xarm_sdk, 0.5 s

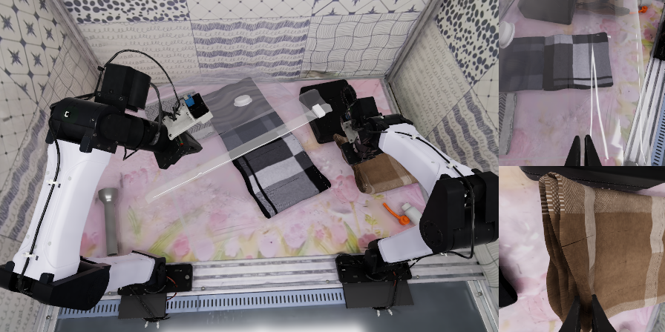R 314 -303 103, 27 -20 -94, 22 -94 26, 9. L 225 148 332, 24 -60 -76, -92 -39 1, 3. Camera -106 44 842, 48 -2 -88, -5 -100 -1
right.set_servo_cartesian([314.2, -303.4, 103.3, 164.5, -11.9, 16.3])
right.set_gripper_position(81)
left.set_servo_cartesian([225.1, 147.7, 331.7, 179.0, -40.2, -66.5])
left.set_gripper_position(30)

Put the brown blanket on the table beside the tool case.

right.set_servo_cartesian([300.1, -264.6, 39.5, 175.0, -10.7, 13.1])
right.set_gripper_position(0)
left.set_servo_cartesian([225.1, 147.4, 331.5, 178.9, -40.2, -66.5])
left.set_gripper_position(0)
